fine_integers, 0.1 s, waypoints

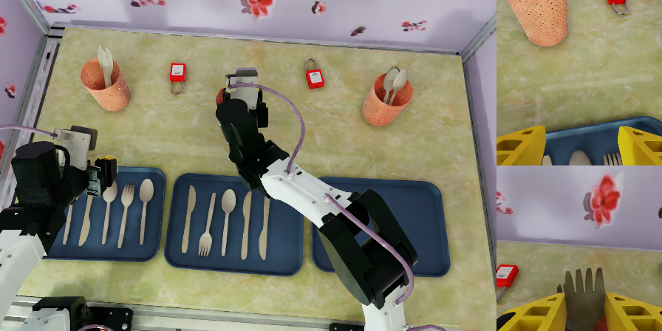R 498 10 153, 95 9 -30, 10 -100 2, 26. L 326 305 122, 74 -10 -67, -12 -99 1, 50. Camera 57 -23 879, 34 1 -94, 7 -100 1
49806,1039,15264,-24990,-1405,-18291,2607,32624,30473,12150,28137,-1716,12502,5017

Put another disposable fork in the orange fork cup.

49556,2015,14290,-24618,-1559,-18563,0,32692,30469,12227,28126,-1700,12562,4978
